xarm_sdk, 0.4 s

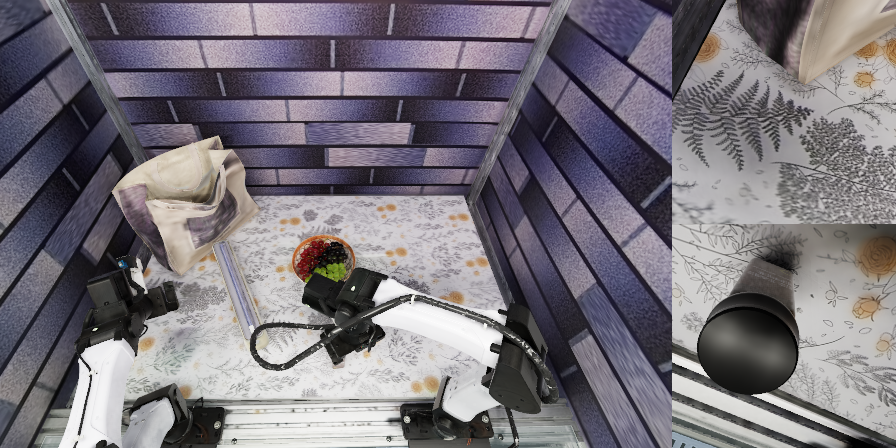R 119 -86 150, -1 0 -100, 47 -88 0, 76. L 255 400 150, 70 23 -68, 31 -95 0, 94. Camera -138 -38 870, 65 -2 -76, -2 -100 1
right.set_servo_cartesian([119.5, -86.4, 150.5, -179.8, 0.5, 27.8])
right.set_gripper_position(684)
left.set_servo_cartesian([254.7, 399.5, 150.0, 179.7, -47.5, 18.2])
left.set_gripper_position(850)

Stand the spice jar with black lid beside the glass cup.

right.set_servo_cartesian([117.2, -75.8, 142.6, -180.2, 0.8, 29.1])
right.set_gripper_position(690)
left.set_servo_cartesian([254.6, 399.5, 149.7, 179.7, -47.4, 18.3])
